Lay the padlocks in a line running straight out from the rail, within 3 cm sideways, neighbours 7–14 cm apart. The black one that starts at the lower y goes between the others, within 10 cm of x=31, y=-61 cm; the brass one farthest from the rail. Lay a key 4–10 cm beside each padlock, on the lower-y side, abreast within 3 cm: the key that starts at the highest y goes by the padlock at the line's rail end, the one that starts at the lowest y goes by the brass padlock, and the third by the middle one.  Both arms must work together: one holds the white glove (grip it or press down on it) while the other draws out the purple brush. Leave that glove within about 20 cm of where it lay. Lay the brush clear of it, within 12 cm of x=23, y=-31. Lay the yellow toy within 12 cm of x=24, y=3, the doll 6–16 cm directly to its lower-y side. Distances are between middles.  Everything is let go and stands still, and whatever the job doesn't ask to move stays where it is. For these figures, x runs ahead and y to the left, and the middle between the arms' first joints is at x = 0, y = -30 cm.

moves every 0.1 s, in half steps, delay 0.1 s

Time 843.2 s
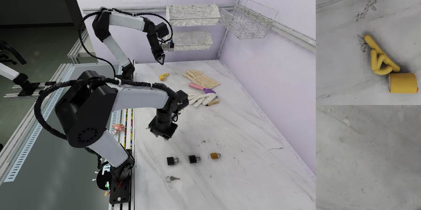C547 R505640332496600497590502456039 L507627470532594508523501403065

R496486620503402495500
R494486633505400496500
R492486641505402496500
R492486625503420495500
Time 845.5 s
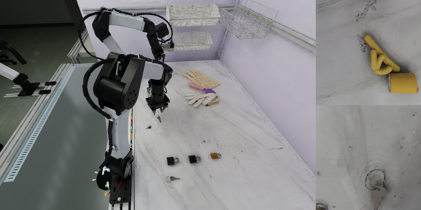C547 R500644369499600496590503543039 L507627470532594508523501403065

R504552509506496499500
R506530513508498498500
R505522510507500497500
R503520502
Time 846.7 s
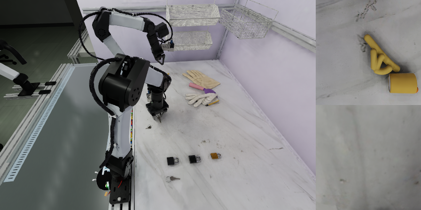C547 R500653370500600497589501545039 L507627470532594508523501403065

R499506494
R499506494
R499506494
R499506494
R499506494
R499506494
R499506494
R499506494
R499506494499500502495
R499506494499500502495
R499506494499500502495
R496506495498500503495
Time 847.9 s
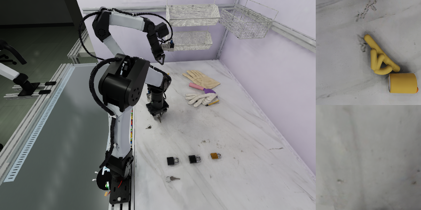C547 R500653370500600498589501545035 L507627470532594508523501403065

R497506493498500503495
R497506493498500503495
R496506495498500503495
R496506495498500503495
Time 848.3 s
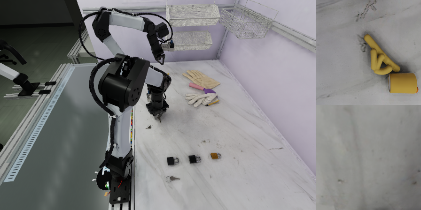C547 R500653370500600498589501545028 L507627470532594508523501403065

R496506495499500502495
R498506496499500502495
R498506496499500502495
R499506494498500503495
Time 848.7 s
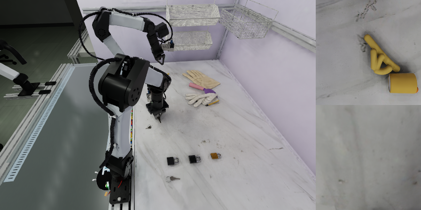C547 R500653370500600498589501545022 L507627470532594508523501403065

R496506495498500503495
R496506495498500503495
R495506497499500502495
R497484498499500502508
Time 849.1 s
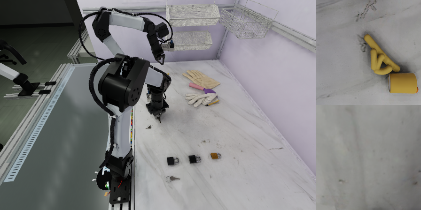C547 R500653370500600498589501545020 L507627470532594508523501403065

R497464498
R506440483
R516418470
R524416470
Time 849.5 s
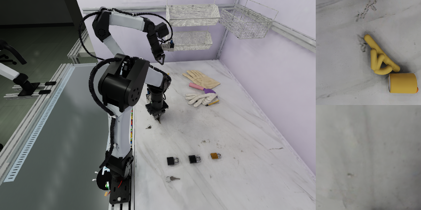C547 R499652368499600495589504546020 L507627470532594508523501403065

R530422474508500498500
R520442487507500497500
R509460496
R504466505
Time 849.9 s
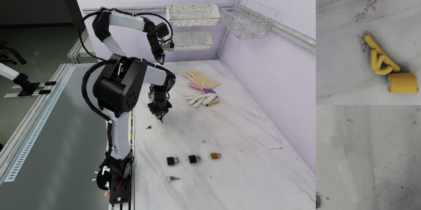C547 R503646363498600495589504545020 L507627470532594508523501403065

R506466509507498497500
R506466509507498497500
R506468509507500497500
R507470511507500497500
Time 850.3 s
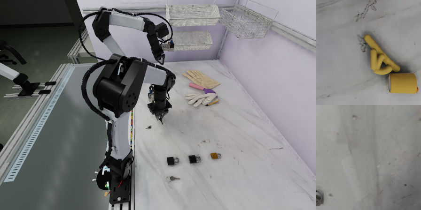C547 R502645362498600494589504545020 L507627470532594508523501403065

R506476509507500497500
R504488505
hold
hold
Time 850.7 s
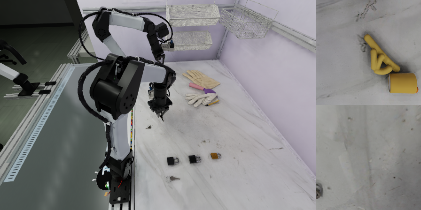C547 R503642364500600497589502546020 L507627470532594508523501403065

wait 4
R514500478500512500500
R528500452500524500500
R549498415500550500500
R558498392500570500500
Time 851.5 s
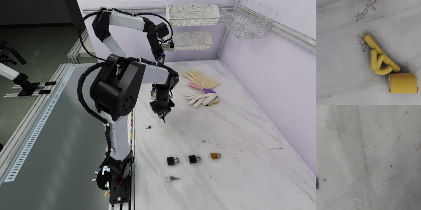C547 R507641359499600497592502539020 L507627470532594508523501403065

R558498392500586500500
R554500399498590499500
R546502408498592499500
R542502411498594499500
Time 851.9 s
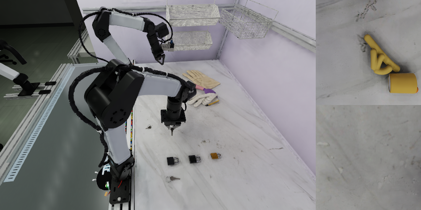C547 R518640342499600498600501497020 L507627470532594508523501403065

R542502411499596502500
R541502412499596502500
R541502412499596502500
R540502414499596502500
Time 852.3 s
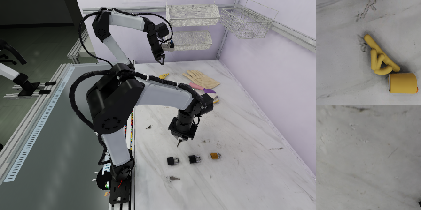C547 R526639326499600499587500450020 L507627470532594508523501403065

R545500413499598502500
R553500413500598500500
R563510403499598502500
R567524393499596502500
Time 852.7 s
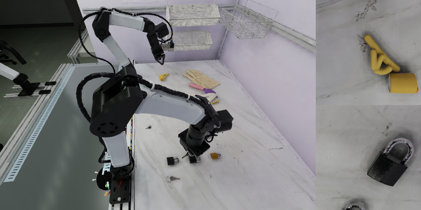C547 R534638311499600499552500415020 L507627470532594508523501403065

R555554409498578503500
R544578431499558502500
R529576469498532499500
R521568489499516497500
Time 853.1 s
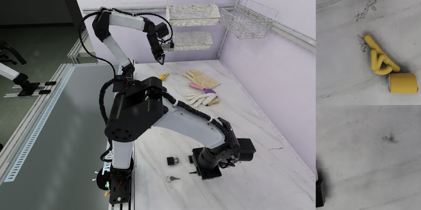C547 R541645295496600500516500401020 L507627470532594508523501403065

R512546500499508497500
R506532501
R503524502
R499522502
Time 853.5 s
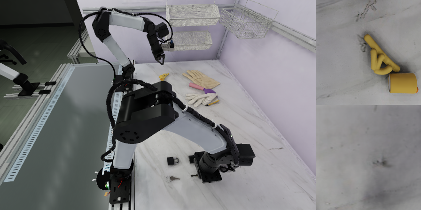C547 R543649295498600500513500401020 L507627470532594508523501403065

R496522502
R494524501
R494520501499502502519
R497512501499502502519
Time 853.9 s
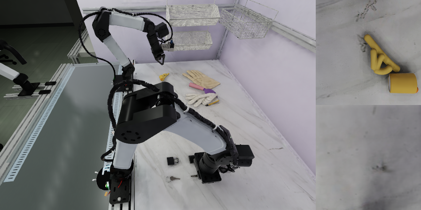C547 R543651295497600500512500401024 L507627470532594508523501403065

R502504501498500499512
hold
hold
hold
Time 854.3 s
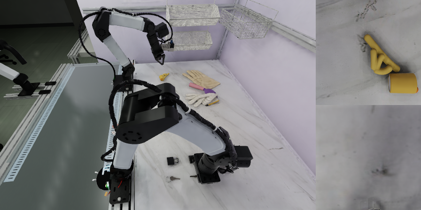C547 R543652295497600500510500401039 L507627470532594508523501403065

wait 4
R498474499
R497446501
R476424527
R457406553499496497500
R421416588500492496500
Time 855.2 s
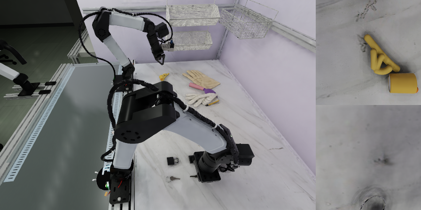C547 R541648297497600499511500401039 L507627470532594508523501403065

R395440607501490498500
R373472612500492504500
R373486612499494506500
R381490610501496503500
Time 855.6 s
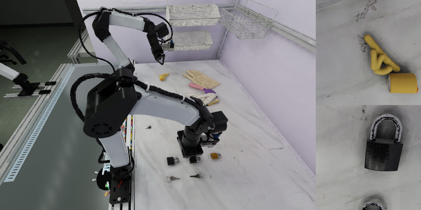C547 R526640315498600499522500403039 L507627470532594508523501403065

R385488607500498500500
R388488607501500498500
R390488608501502498500
R392490605501504498500
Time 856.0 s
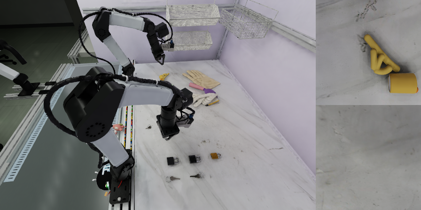C547 R507639335498600499533500406039 L507627470532594508523501403065

R396490602500506500500
R422490583500510500500
R446488568501514498500
R476488539502516497500
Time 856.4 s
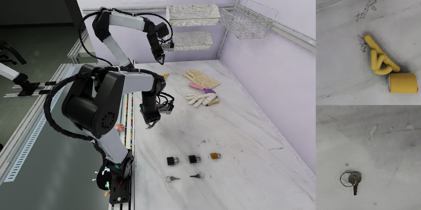C547 R490639351497600497539499408039 L507627470532594508523501403065

R493486519502514497500
R501488510502510497500
R505488508
R505488508
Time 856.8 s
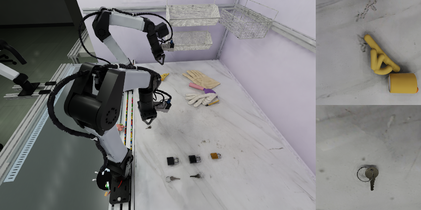C547 R488639353497600497533498406039 L507627470532594508523501403065

R505488508
R504490505
R502494501
hold
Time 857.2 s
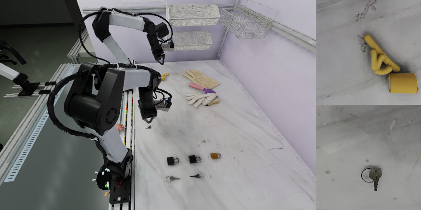C547 R488638354499600499532499405039 L507627470532594508523501403065

hold
hold
hold
hold
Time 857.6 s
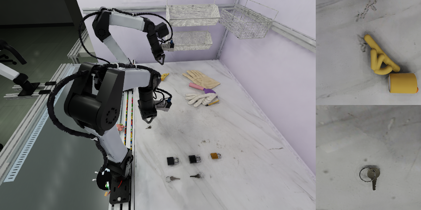C547 R488638354499600498532498405039 L507627470532594508523501403065

R502520497502486501500
R505540496502472501500
R504568493502468501500
R503588492499468502500
R504578498502476501500
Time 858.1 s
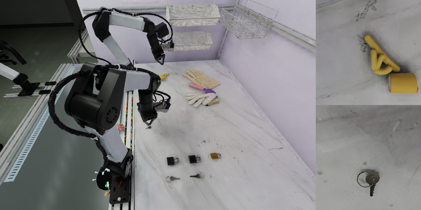C547 R488643353498600497541498409039 L507627470532594508523501403065

R507560504504484500500
R509538508507492500500
R508528505506496499500
R506526499
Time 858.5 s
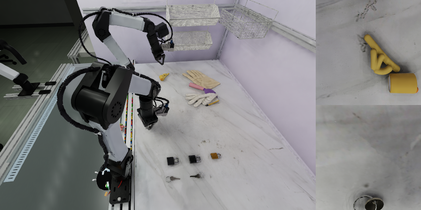C547 R488650353499600497548498412039 L507627470532594508523501403065

R503524495
R503522492
R501520491
R500518488
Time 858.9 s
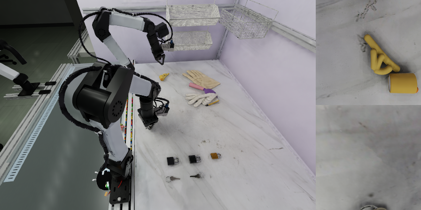C547 R488652354499600499548499412039 L507627470532594508523501403065

R500516488
R500516488
R500516488
R499512490
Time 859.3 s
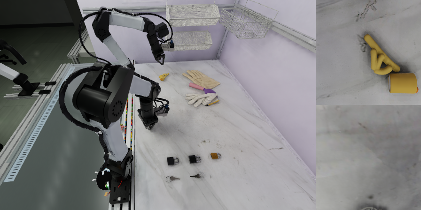C547 R488653354499600499549499413039 L507627470532594508523501403065

R500508496
R500506496
R499506497
R499506497
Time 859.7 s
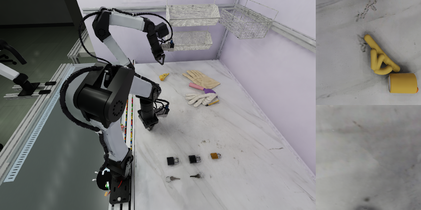C547 R488653353498600498549499413039 L507627470532594508523501403065

R499504497
R499506497
R499504497
R499506497
R499506497
R499504497
R499504497
R499506497499500502495
R499506497500500500495
R500504496498500499495
R501504494498500499495
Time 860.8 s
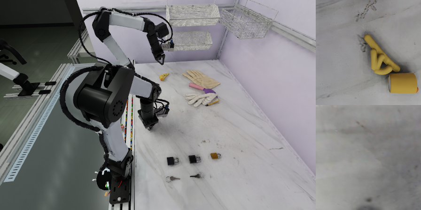C547 R488653354498600499549500413035 L507627470532594508523501403065

R501504494497500501495
R501504494497500501495
R499504494497500501495
R499504494497500501495
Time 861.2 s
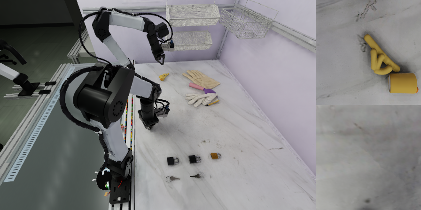C547 R489653353498600499549500413028 L507627470532594508523501403065

R498504496497500501495
R498504496497500501495
R498504496497500501495
R498504496497500501495
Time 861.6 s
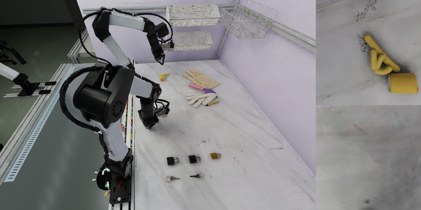C547 R489653353498600499549500413023 L507627470532594508523501403065

R498504496497500501495
R498504496497500501495
R498484496497500501508
R498464496
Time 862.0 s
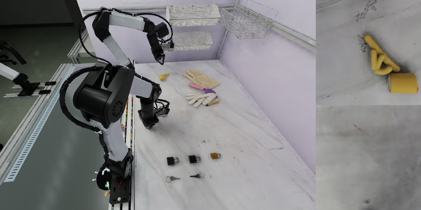C547 R489653353498600499549500413022 L507627470532594508523501403065

R511440486
R526416481
R537418483
R537432483
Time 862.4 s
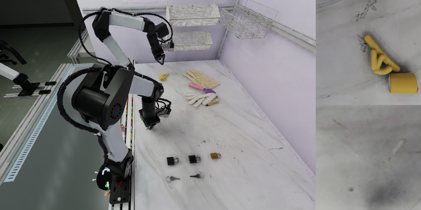C547 R491649351497600497548499412022 L507627470532594508523501403065

R518456486
R507468493
R502470504504496498500
R504470509505496496500
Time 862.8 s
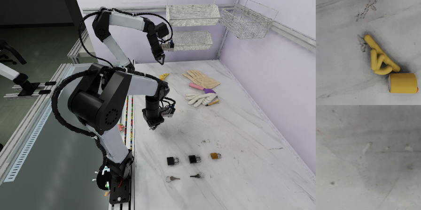C547 R494645348497600496548498412022 L507627470532594508523501403065

R504470512507498497500
R504470512507498497500
R504472512507498497500
R502482508
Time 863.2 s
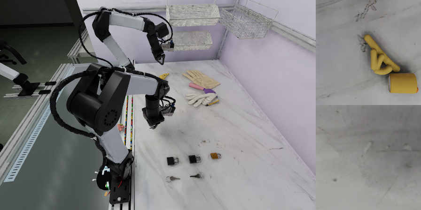C547 R495643348498600497549499413022 L507627470532594508523501403065

R499492502
hold
hold
hold
